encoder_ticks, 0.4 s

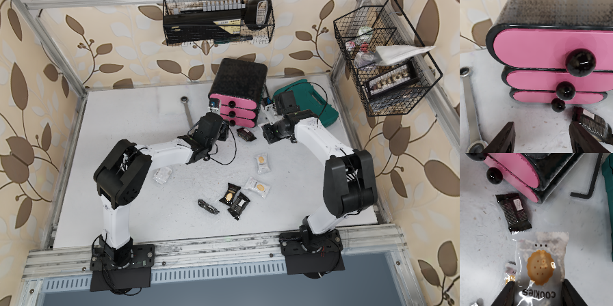R joints 12 88 63 -36 -4 -9, 364 -216 128, 45 18 -87, 37 -93 0, 39. L joints -44 115 72 11 -23 -15, 435 -31 125, 83 -27 -48, -30 -95 2, 52. Camera -193 -37 969, 50 -3 -87, -8 -100 -1
2181,3051,2760,1640,1998,1945,39,1544,3357,2865,2176,1785,1874,52

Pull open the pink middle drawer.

2181,3051,2759,1639,1998,1946,35,1512,3430,2988,2090,1765,1872,49
